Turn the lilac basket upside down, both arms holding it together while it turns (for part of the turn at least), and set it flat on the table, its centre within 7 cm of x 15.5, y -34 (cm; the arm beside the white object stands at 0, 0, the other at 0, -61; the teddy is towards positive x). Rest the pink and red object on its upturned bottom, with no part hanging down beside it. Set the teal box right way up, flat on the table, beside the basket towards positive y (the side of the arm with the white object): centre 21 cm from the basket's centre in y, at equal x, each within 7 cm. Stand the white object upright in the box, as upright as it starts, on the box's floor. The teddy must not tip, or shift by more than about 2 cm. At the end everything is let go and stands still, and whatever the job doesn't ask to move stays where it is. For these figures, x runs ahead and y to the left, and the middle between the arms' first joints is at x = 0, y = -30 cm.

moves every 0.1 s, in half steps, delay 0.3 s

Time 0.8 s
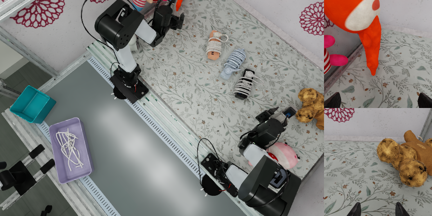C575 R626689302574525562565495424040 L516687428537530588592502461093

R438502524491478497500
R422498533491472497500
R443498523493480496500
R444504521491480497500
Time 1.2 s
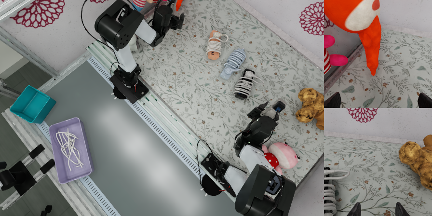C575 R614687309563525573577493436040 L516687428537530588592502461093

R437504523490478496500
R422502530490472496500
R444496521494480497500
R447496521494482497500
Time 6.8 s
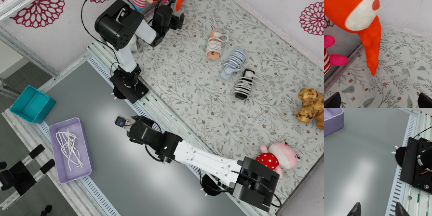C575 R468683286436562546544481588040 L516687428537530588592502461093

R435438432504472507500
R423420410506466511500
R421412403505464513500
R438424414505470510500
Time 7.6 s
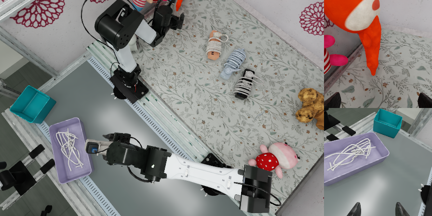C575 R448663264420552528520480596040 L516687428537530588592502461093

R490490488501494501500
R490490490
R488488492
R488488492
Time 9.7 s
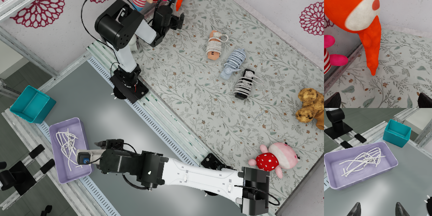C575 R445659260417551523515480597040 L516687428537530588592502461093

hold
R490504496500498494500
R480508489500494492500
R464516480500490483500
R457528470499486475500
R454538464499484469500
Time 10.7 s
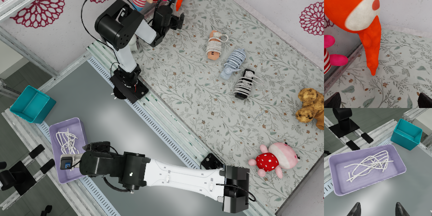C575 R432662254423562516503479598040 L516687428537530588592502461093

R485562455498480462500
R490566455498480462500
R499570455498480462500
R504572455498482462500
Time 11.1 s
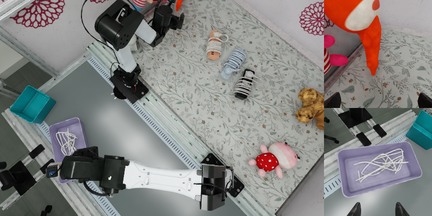C575 R425668248432573508490480597040 L516687428537530588592502461093

R510568457498482465500
R515556467498486470500
R519548474498488473500
R518540478498490476500
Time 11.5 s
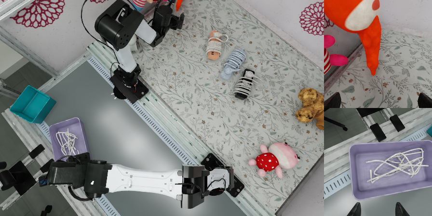C575 R422675242441581502480482596040 L516687428537530588592502461093

R516536480498492479500
R516536480498492482500
R518536481498494482500
R515534484498494484500
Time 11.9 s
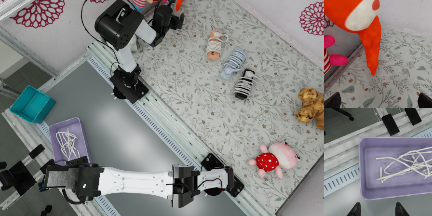C575 R422679239448585499474485595040 L516687428537530588592502461093

R512532484498494484500
R515530487498494487500
R514526488498496487500
R515526490498496487500
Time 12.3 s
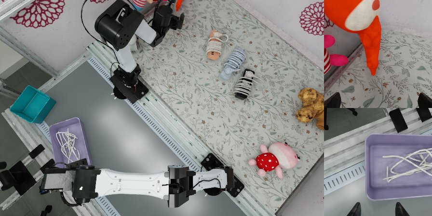C575 R423682237452588498470486595040 L516687428537530588592502461093

R514524491497496489500
R513522493498498490500
R511520494500498492500
R510518495498498493500
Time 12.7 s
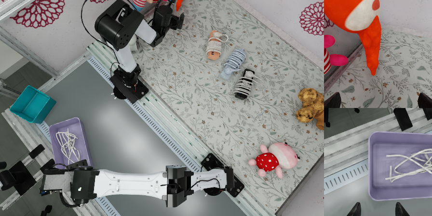C575 R423683236454589497469487594040 L516687428537530588592502461093

R510518495498498493500
R510518495498500493500
R508518497498500493500
R510518495498500493500
R508518497498500493500
R508518497498500493500
R508518497498500493500
R508518497498500493500
R510518495498500493500
R508516497500500494500
R507512498
R507512498
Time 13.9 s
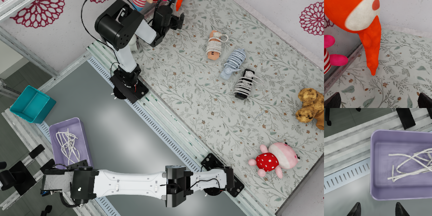C575 R424684236455589496468488594040 L516687428537530588592502461093

R507510498
R507512498
R507512498
R507512498
R507510498
R507512498
R506510497
R504508498
R504506498
R504506501
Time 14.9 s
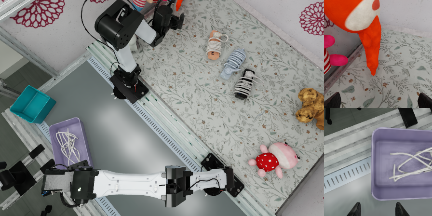C575 R424685235456590496468488594040 L516687428537530588592502461093

R504506501
R504506501
R504506501
R504506501
R504506501
R504506501
R503504500
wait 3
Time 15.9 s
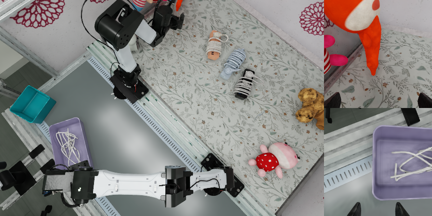C575 R425686235457590496468489594040 L516687428537530588592502461093

R498514496 L514492491503508503500
R496528493500500497500 L528484482504514507500
R487544490 L546470466510526512500
R476548488 L561456453515536514500
R476550491 L555454459516532512500
R473558494 L554456455516534515500
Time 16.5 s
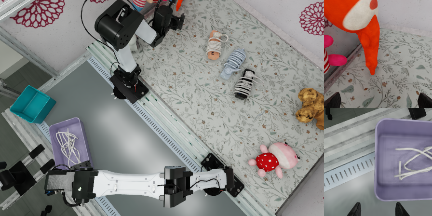C575 R425690234459591495467490594040 L519686425541530586589505455093

R469556498 L557458449516536518500
R469542501 L550460456515532514500
R469544501 L550454451517534514500
R465546500 L551454446520538514500
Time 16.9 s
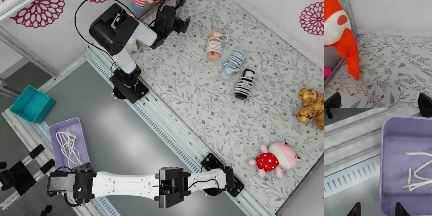C575 R423698233460591495466490593040 L526681419552528580581513443093

R467532499502504504500 L544462451519532512500
R467522499502504507500 L544458445522536512500
R472510501502504507500 L545458438523538514500
R476498502502504507500 L537462450520532511500
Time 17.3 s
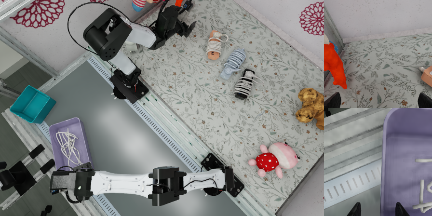C575 R420708232462592495466491594040 L533676410565526571568524430093

R479494502502504507500 L537460441521536509500
R486494503503504506500 L535462434524538512500
R489494503502502504460 L537460420527546512500
R489494503502502504460 L537458411530550512500
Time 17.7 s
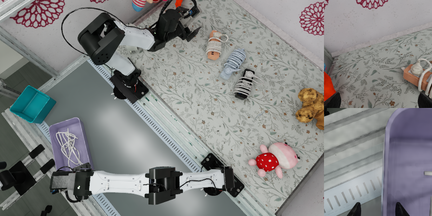C575 R418709232461592495466491594040 L538672403573524563556532423093

R489494503502502504483 L529468412533550512500
R490494505 L526474409533550512500
R490496505 L519480408533550512500
R490496505 L512488406533550512500
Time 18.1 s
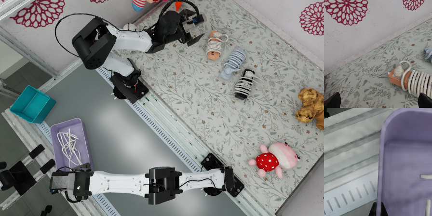C575 R418709232461592495466491594004 L543667391585521548535545418093

R494482506 L507496405533550512500
R497468506 L503504404534550510500
R507442504 L499510402533550509500
R514416502503504506496 L493512403533552509500
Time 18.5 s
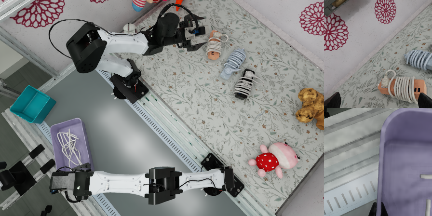C575 R418709232461592495466491594004 L546662378594518530514559421093

R524398492503506506496 L490508403533552506500
R535382484506510506496 L488508403533552503500
R543376469509514508496 L485512400531552502500
R550378462512518511496 L479516400531552502500
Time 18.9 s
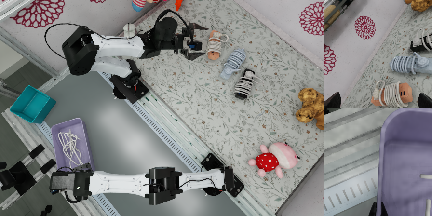C575 R421707231465593495467492594004 L545662363598517507492573432093

R557392463513522512496 L475516402531552499500
R557404469516524515496 L472516405530552498500
R534420491513522518496 L478516430523538499500
R530422498513524521496 L476516430521538498500
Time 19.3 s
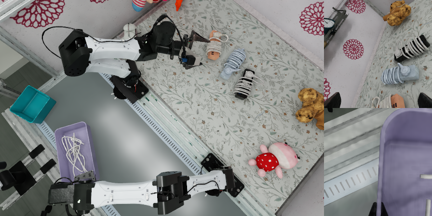C575 R430697223467594499470491595004 L544662351598517488479581445093

R532422498513524524496 L471516426521542498500
R527426504513522521496 L474516437517534500500
R534420499513520524496 L470516433517538497500
R541420495513522527496 L464518427518540498500
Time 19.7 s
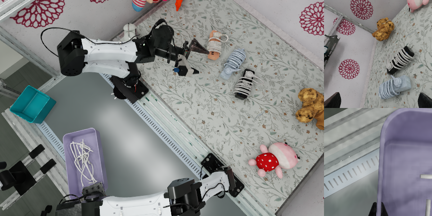C575 R440694218469595506476486596004 L541662341594517471472587460093

R538432503512520522496 L469518440516534498500
R541430506512522525496 L463518434514538497500
R544432509515522528496 L459520430515542495500
R539442515513520524496 L464520439513536498500
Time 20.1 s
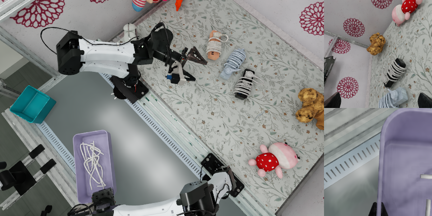C575 R450690215468594512482481597004 L537663331588517456469591473093

R544440512513520527496 L457516435513540498500
R547440514514522529496 L453516431514542497500
R540448519513520527496 L457514440511536497500
R544446520514522529496 L452512438510540495500
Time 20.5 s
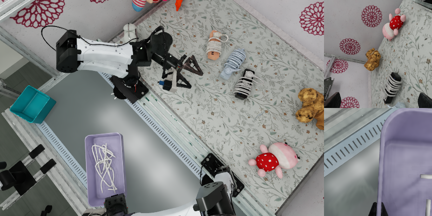C575 R459688213465592518488477596004 L533664323580518443469594485093

R547450523514522532496 L446510438510542495500
R542456526512520528496 L452512446507536498500
R539454526511520529496 L445510442507540498500
R536456529511520532496 L439508439508544497500
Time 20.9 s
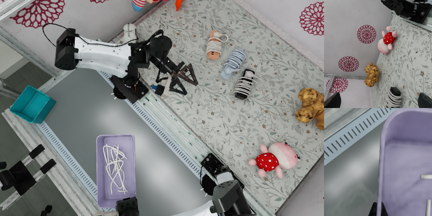C575 R470687213463589524495472596004 L527664314569518430471596496093

R530462529512518528496 L446506449507538498500
R526460528511516527496 L441502449506540497500
R518460528511516527496 L435496447504542496500
R513464527511514524496 L442490453504538496500
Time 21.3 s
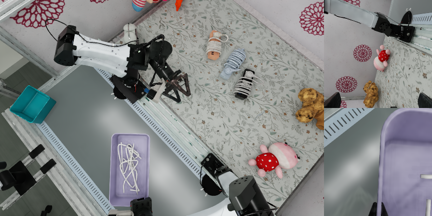C575 R480687214459587529501469595004 L520666305554520418472596506093

R508464524509512522496 L435488452504540496500
R501464523509510522496 L429486452503544494500
R498464523509510520496 L438488461501538496500
R493464521508508518496 L431488462501540499500
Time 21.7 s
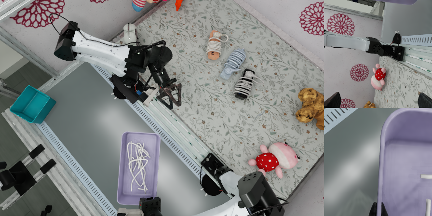C575 R484686215457584532506467594004 L512667299539522411475596513093

R491462519508508518496 L426486465501542499500
R491462519508506518496 L431486468500538497500
R491464519507506515496 L433486475500536497500
R491464519507506515496 L439488480500532500500
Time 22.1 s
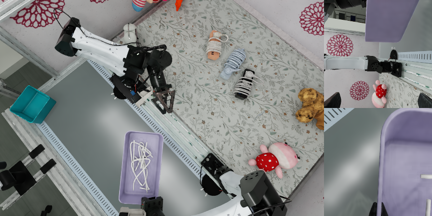C575 R485687215456584532507467594004 L503666293522523405480596519093

R491464519507506515496 L443486482500530500500
R491464519507506515496 L453486486499526501500
R491464519507506515496 L457488490499522501500
R491464519507506515496 L463488492499520501500
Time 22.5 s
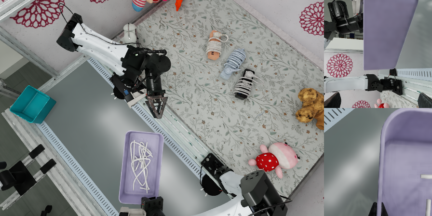C575 R485686215456584533507467594004 L494665289505524403486596523093

R491464519507506515496 L463488492499518501500
R491468516507506515496 L467486494499516501500
R492478512506504511496 L469488495499516501500
R493488507504502507496 L470486497499516501500
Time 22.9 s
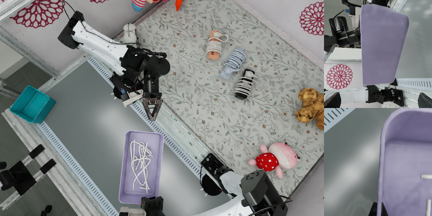C575 R485684216453582534509466594004 L490665287498524403487596524093

R494494503 L469486495497516500500
R496494502 L473488496499512501500
R497496503 L480488498497510503500
R497496503 L486490500497508503500
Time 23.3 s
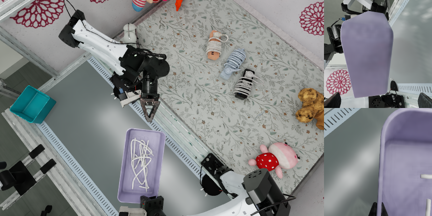C575 R484683217452580536511465593004 L488665287494524403489596524093

R497496503 L487490499499506501500
R497496503 L489490500499506501500
R497496503 L489490500
R499496501 L489490500
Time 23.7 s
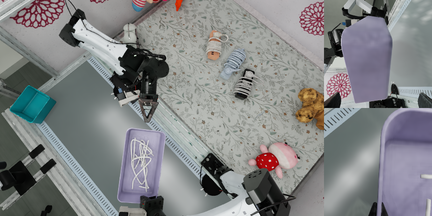C575 R484683217451580536512465593004 L487665286492524403489596524093

L489490500
L489490500
L489490500
L489490500499506501500
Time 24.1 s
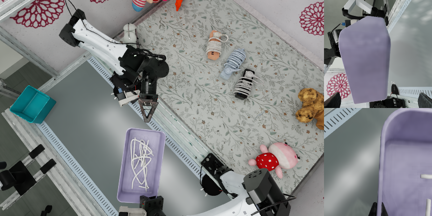C575 R484682218451579536512465593004 L487665286492524403490596524093

L490490502
L492492500
L494496500
L494496500
